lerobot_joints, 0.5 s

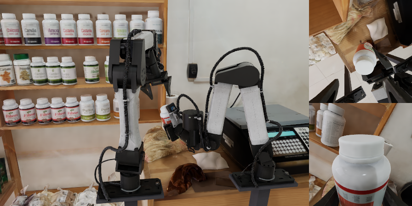R joints 67 107 23 81 54 -20, 261 46 236, 97 23 -3, 23 -90 38, 61. L joints -18 87 95 -84 16 2, 270 94 355, 13 -33 -94, -39 -88 26, 74. Camera -610 228 604, 95 -12 -30, -12 -99 0
{"right_j1.pos": 67.5, "right_j2.pos": 106.9, "right_j3.pos": 23.0, "right_j4.pos": 80.9, "right_j5.pos": 54.0, "right_j6.pos": -19.5, "right_grip.pos": 65, "left_j1.pos": -17.8, "left_j2.pos": 87.4, "left_j3.pos": 95.0, "left_j4.pos": -84.2, "left_j5.pos": 15.9, "left_j6.pos": 2.3, "left_grip.pos": 79}

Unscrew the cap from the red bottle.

{"right_j1.pos": 68.3, "right_j2.pos": 104.1, "right_j3.pos": 21.5, "right_j4.pos": 81.0, "right_j5.pos": 56.3, "right_j6.pos": -21.7, "right_grip.pos": 22, "left_j1.pos": -18.9, "left_j2.pos": 90.2, "left_j3.pos": 95.0, "left_j4.pos": -85.8, "left_j5.pos": 19.5, "left_j6.pos": 4.3, "left_grip.pos": 79}
